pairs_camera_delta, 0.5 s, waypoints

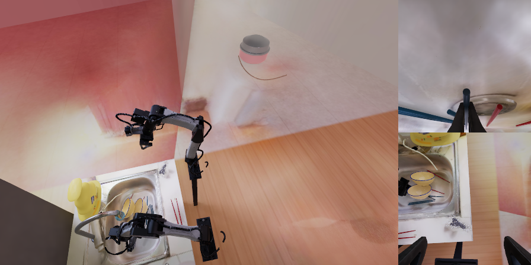R -322 49 1060, -46 61 64, -19 -77 60, 93. L -377 616 1191, 7 31 95, -97 -19 14, 5. Camera 1334, 0 -61 -79

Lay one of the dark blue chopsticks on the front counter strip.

R: grip=+1 | L: position x=+12 y=-11 z=-19 rotation rx=+0.8 ry=+0.9 rz=-0.1 grip=-5
